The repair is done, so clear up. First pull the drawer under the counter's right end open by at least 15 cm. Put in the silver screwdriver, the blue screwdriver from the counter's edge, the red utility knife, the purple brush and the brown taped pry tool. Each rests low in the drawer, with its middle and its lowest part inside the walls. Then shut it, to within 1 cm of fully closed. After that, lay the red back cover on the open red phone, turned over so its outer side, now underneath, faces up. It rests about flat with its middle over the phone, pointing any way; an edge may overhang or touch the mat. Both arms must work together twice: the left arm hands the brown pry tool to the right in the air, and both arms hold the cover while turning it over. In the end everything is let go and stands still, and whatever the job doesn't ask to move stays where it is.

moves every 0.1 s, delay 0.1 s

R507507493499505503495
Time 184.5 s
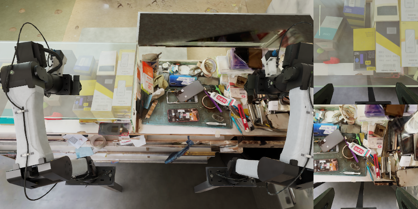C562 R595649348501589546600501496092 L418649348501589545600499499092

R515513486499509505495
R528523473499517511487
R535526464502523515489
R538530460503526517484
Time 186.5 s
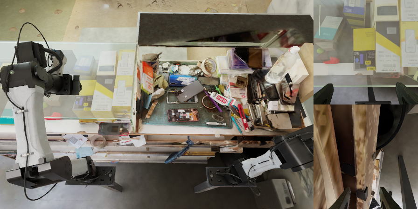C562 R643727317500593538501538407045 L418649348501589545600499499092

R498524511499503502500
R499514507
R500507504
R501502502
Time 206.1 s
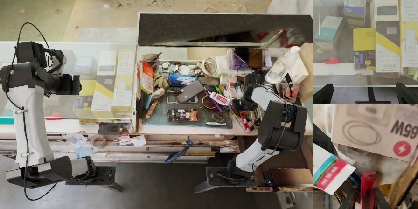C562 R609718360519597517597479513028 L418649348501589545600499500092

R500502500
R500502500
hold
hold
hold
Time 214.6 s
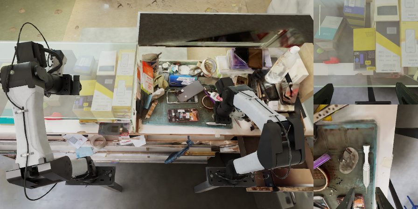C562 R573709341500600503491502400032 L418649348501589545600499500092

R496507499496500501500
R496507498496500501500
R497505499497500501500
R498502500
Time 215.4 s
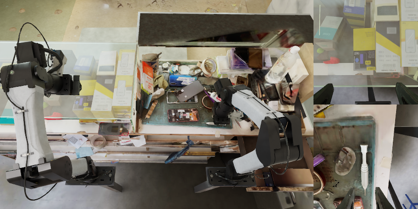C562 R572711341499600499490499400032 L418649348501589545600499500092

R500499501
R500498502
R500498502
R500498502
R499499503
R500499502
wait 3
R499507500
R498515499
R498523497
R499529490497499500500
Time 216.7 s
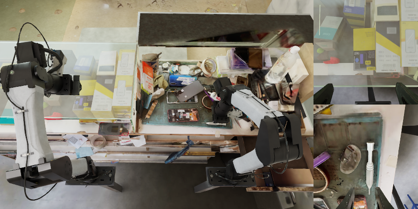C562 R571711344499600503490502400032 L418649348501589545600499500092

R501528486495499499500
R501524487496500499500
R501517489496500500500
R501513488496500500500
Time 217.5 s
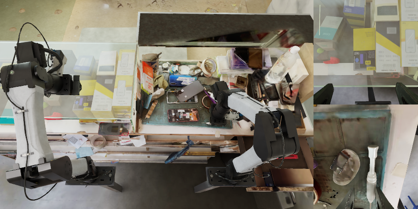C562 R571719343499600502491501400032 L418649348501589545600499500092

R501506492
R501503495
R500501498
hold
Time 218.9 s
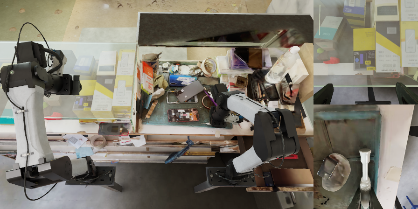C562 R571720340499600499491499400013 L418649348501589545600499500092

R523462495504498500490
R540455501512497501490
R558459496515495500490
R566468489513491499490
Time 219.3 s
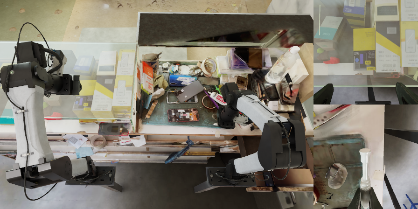C562 R583710337499600504486504401013 L418649348501589545600499500092

R566482476511488498490
R561491466510486498490
R549499459511486499490
R541503460513485499490
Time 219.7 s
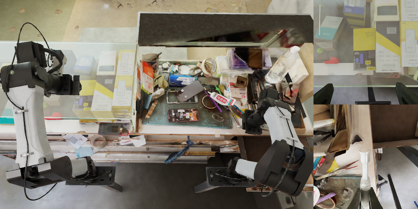C562 R607706327501599514485514402013 L418649348501589545600499500092

R535512462514485499490
R533518466515485499490
R532533477514485499490
R532546488513485499490
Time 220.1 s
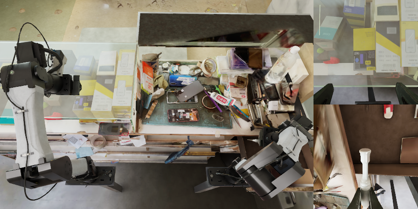C562 R621712315503597525486525404013 L418649348501589545600499500092

R523554497510486501490
R516554503509489502490
R507545510507491502490
R500539514506494502490
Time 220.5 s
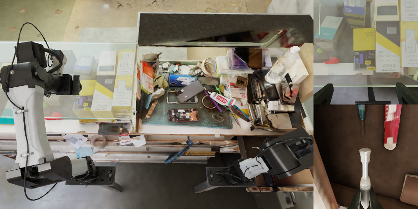C562 R632730313502594533494533406013 L418649348501589545600499500092

R495529514504496503490
R493523513503497503490
R494512510503498503490
R495505507503499503490
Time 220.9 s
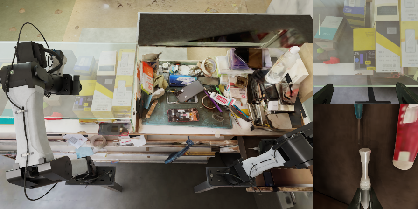C562 R632741315501594535497535406013 L418649348501589545600499500092

R496500505503500502514
R497499505503500501513
R497499505503500501510
R498499506503499502500
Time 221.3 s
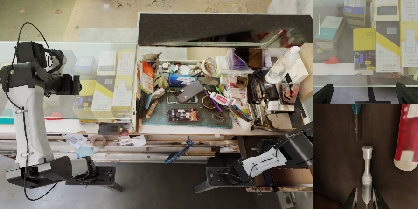C562 R632741316500594535497535406024 L418649348501589545600499500092

R498499505
R499499504
R500499502
hold
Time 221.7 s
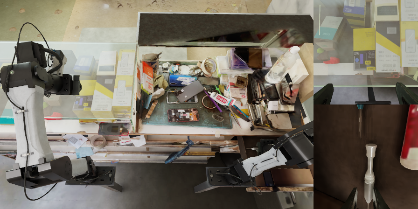C562 R631741317499593537497537407024 L418649348501589545600499500092

hold
hold
R502499500
R502499500
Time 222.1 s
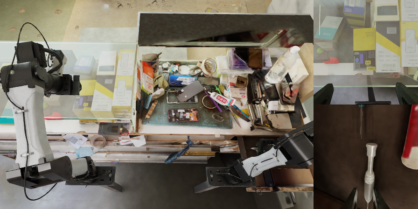C562 R630741317498593537497537407024 L418649348501589545600499500092

R503499501
R504499501
R504499501
R503499500
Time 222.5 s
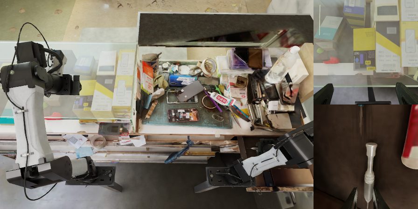C562 R631741317498593537497537407024 L418649348501589545600499500092

hold
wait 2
R500488495 L511502500499501500500
R500475490 L522505499499502501500
R501456487500497495500 L540510498498503501490
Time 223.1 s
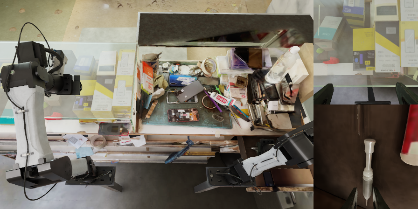C562 R629740316494593535495535406024 L420649349502590545600499498092

R507443487502495490500 L550513496497503502490
R494442495500483486500 L556514495496502503488
R480446502497473483500 L556514496497500503492
R468452508494464480500 L556516498496499504489
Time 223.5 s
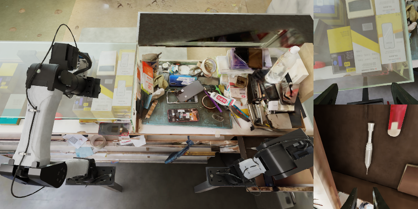C562 R624723312494594534503535406024 L440652348507591541599499486078

R464456510492461479500 L555520500495498504492
R466460512492460478500 L556519501496498504489
R467463512493461479500 L557515501498498504493
R471470517495462480500 L558512503499499503490
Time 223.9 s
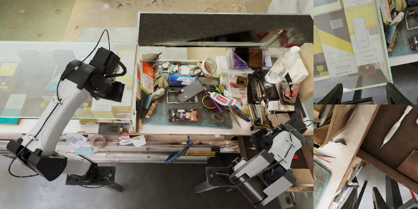C562 R608709315495596527549526417024 L461660347506594533598501479064

R475475522497462482500 L559510504500499502493
R480483529499462484500 L556518505501497501489
R483488532501462486500 L554525504502495501492
R487495538503460488500 L542537504503490500500
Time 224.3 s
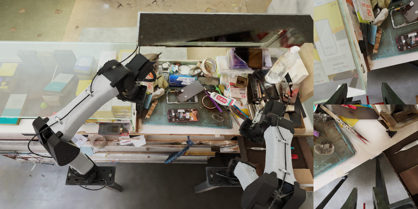C562 R597702323498597524584515448024 L482667347504596529597503476050

R489498543506459490500 L534546505504487500500
R488500545506457491500 L519558503504483501500
R486500545506455492500 L511567501503481503500
R484500545507454493500 L501567501502483503500
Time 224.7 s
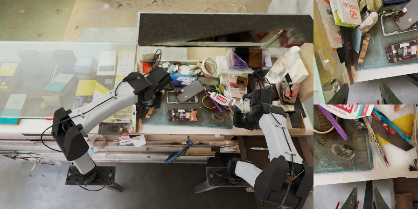C562 R592702337495596526599508488024 L495682350505594534599500486048

R483500545508454494500 L496563502502486503500
R483507540507460495500 L490554503502491504500
R484513536506467496500 L487549502501495505500
R487516524504478498500 L487538501501497505500
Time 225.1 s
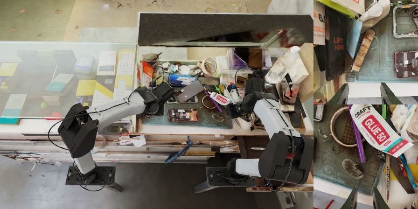C562 R588705350488595528595503530024 L497701351502593536600499498048

R491516516503486499500 L487530501500498505500
R494508509503493500500 L490518502501498504500
R495504504502496500500 L491511502501499504500
R496502500501497501500 L492507502501499504500
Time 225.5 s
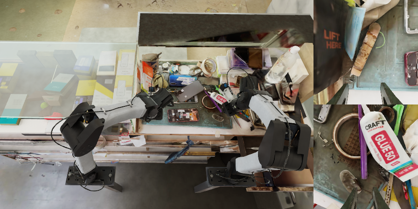C562 R585709356486595528591501542024 L496709350501593535600500498048

R497502500 L492507502501499504500
R497502500 L492507502501499503500
R497502500 L492507502501499503500
R498503500 L493505502500499503500
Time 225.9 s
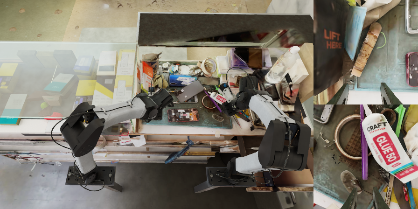C562 R585709356485595529590501544024 L495709350500593536600501498048

R498503498 L496503503
R498503497 L497501502
R499503497
R499504497
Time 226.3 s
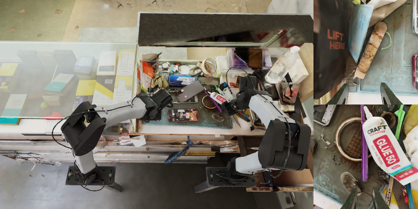C562 R585709356484594529590501545024 L494711350498593536600503499048

R499503497
R499502498
hold
hold
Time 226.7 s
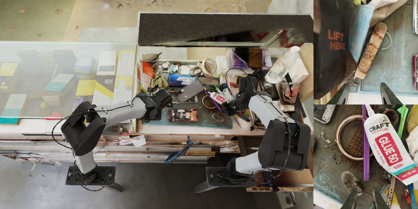C562 R584710356484594529589501545024 L493711351497593536600503500048

hold
R500508502 L500506504500498500500
R499515504 L499513507500497500500
R498521504 L499520510500496500500
R498522504 L498524510500496500500
R499518504 L498522507500497500500
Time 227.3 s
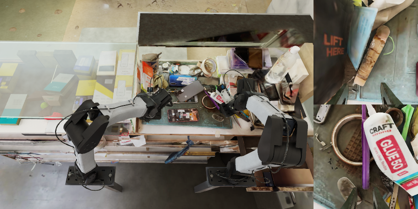C562 R584715358484594529589501546024 L493714353497593536600502502048

R499515504 L498519505
R500508502 L499512502
R500504501 L499508500
L499505499
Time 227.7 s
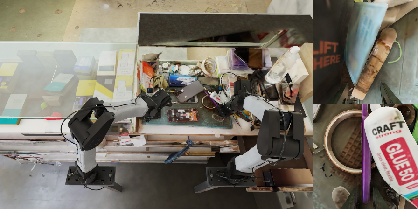C562 R583719359484594529588501547024 L493718355497593536600502503048

L499505500
L499505500
L499505499
L499504499
L500502500
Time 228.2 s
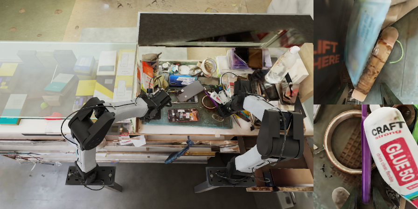C562 R583719359484594529589502546024 L493719355496593536600503503048

hold
hold
hold
R501500500500500499475 L503501494500509500500
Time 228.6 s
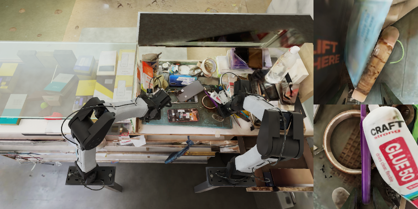C562 R583719359484594529589502545024 L493719355496593536600503503048

R501500500500500499475 L505502487500518500500
R501500500500500499490 L504502482499524501500
R501500500500500499490 L504502478497526502500
R504497491500500499490 L504502479496521502492
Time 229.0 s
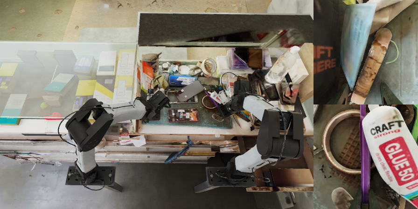C562 R583719359484595529589501545010 L493719355501591541600502493048

R506494483 L504502481495515501492
R508484472500501500490 L504502483495510501467
R510475465500502500490 L503502484495508501470
R519463460503511499490 L505493483496507501486
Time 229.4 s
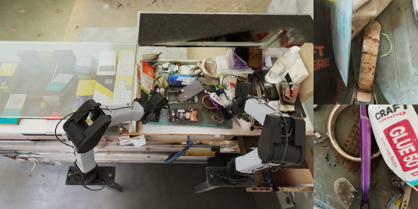C562 R584718352485595526590503544010 L494719354505592540599502483024

R527455457505519499490 L508484482496506500490
R533454453505530499490 L521473478497505498490
R536457451504536499490 L536463479499503495490
R535467452503541499490 L553454484498502482490
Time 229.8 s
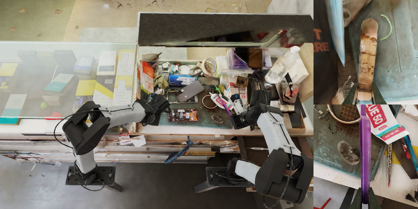C562 R593705336491595530597502523010 L494718347500594533597508478021

R534474455502544499490 L563449491498500471490
R532481458502546499490 L560450495494499463490
R531485459501547500490 L559448495491501457490
R530487459502548500490 L556448494489502456490
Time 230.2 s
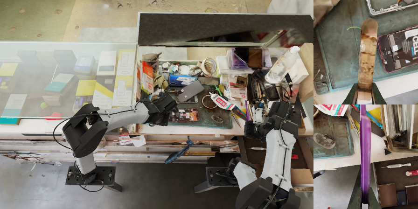C562 R604697321507595531597501477010 L509710344522593531596485476021

R529488459501548499490 L548453491487503458490
R529491460502548499490 L535464489487503466490
R530494460501548498490 L528470487487504471490
R531509463501547498490 L522472488490503477490
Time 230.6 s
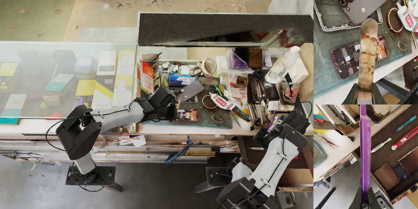C562 R613695309521595524573501432010 L524700345557578525582447478021

R531524465501546499490 L517472491492502481490
R529545473500541500490 L510475494495502487490
R526557479500536500490 L506477496497501491490
R519562483499531502490 L504478499499501493490
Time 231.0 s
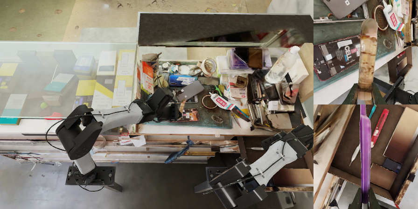C562 R625705301533593514536502407010 L528698343568571519574435481021

R516559483499529502490 L503478500500501493490
R516553485499525502490 L503478500500501494490
R515549486499522502490 L503479500501501494490
R512544488499516502490 L503481501501500495490
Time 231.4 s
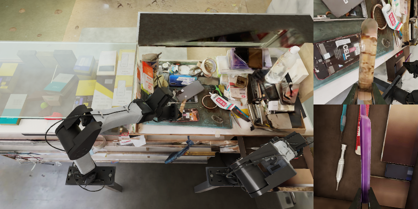C562 R632726299533594505510502401010 L528697343569570517572433481021

R511539490499511501490 L502487501501500496490
R509531491498506501490 L502493501
R506525492498504501490 L501497501
R504513493498503501490
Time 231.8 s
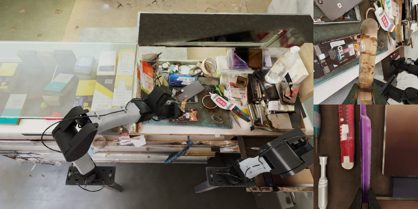C562 R636740298533594502500502400010 L529693343572567518570431481021

R502505494
R503499496499501499514
R504498496499501499513
R504498496499501499510
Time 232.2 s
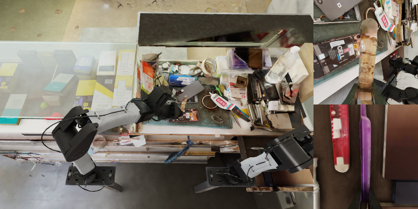C562 R636743297531595501499501400022 L529693343572567518569431481021

R504498496
R504498498
R503498499
R503498500
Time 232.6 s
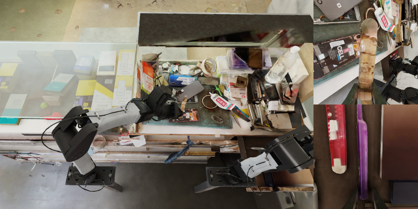C562 R636742296532595500498500400022 L529693343572567518569431481021

R503498500
R503498501
R503498501
R503498501
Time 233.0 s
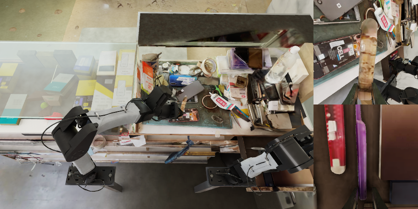C562 R636742296532595499498500400022 L529693343572567518569431481021

R503498501
R503498501
R503498502
R503498502
R502498501
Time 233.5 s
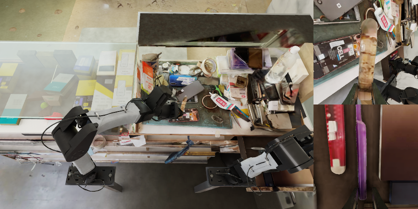C562 R637742296532595499498500400022 L529693343572567518569431481021

hold
hold
hold
R496488501
R492477501
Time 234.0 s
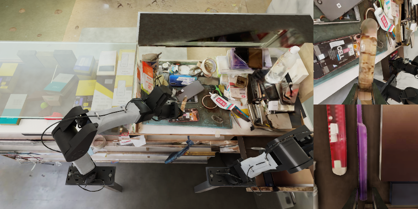C562 R636742296531595499498500400022 L529693343572567518569431481021

R492464504502500497500
R492457506502500497500
R487455513503495499505
R485455519505491500505
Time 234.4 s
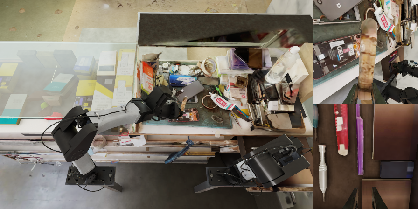C562 R630730295529596499500499400023 L529693343572567518569431481021

R477457532507482505513
R470457543510475509511
R463457552512468513515
R459456554514465515510
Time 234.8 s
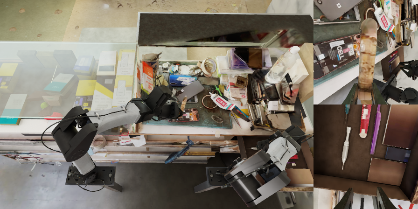C562 R621715302521598505519501402039 L529693343572567518569431481021

R454458555514464517513
R450460555515464518509
R444466554514467519509
R438470552513469520505
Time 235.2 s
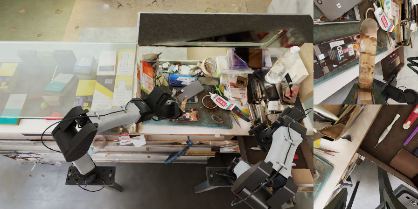C562 R607701316500598520553516417055 L529693343572567518569431481021

R433475549512473521500
R430478546511476522500
R427480543509479524500
R426480543508481524500
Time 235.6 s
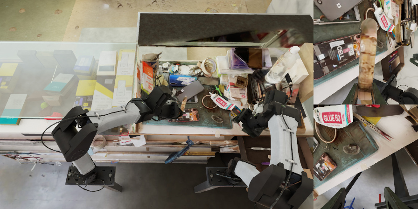C562 R587693330476594526573535441059 L529693343572567518569431481021

R425479543507482524500
R425479541506482524500
R426480538505482523500
R428480535504481523500
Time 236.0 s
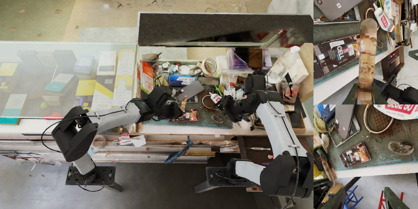C562 R565687344453585526576553463059 L529693343572567518569431481021

R435489529502485520500
R441497524501488517500
R455506513498492512500
R466510507497496509500
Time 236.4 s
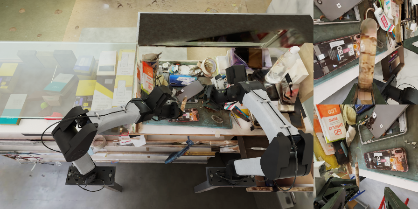C562 R546684354437575522572566480059 L529693343572567518569431481021

R479507503497498506500
R487508498495499505500
R491509496494499504500
R491509496494499504500
